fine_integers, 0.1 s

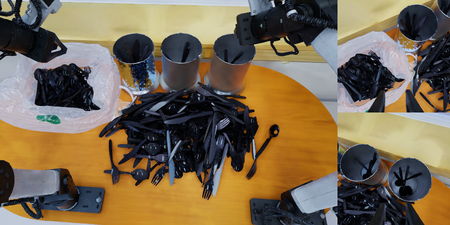R 377 -143 291, 63 25 -74, 34 -94 -3, 25. L 304 307 287, 54 -26 -80, -42 -91 1, 26. Camera -97 -1 711, 48 5 -87, 7 -100 -2
37719,-14285,29144,-27524,-4647,-10638,2540,30380,30722,28706,27810,-6048,9295,2601

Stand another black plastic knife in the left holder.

35419,-17189,29696,-28054,-4478,-10230,2644,30367,30714,28687,27807,-6044,9285,2612
